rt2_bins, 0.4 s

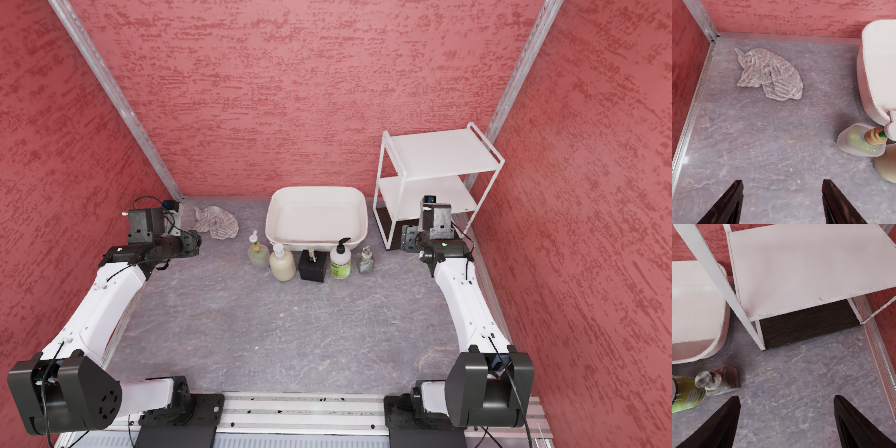R 396 -314 235, 72 -7 -69, -8 -100 1, 70. L 377 336 229, 71 5 -70, 8 -100 0, 56. Camera -110 -89 898, 64 1 -77, 1 -100 0

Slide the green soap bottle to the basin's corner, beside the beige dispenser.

0 124 117 127 129 128 124 59 128 128 128 128 128 128 99
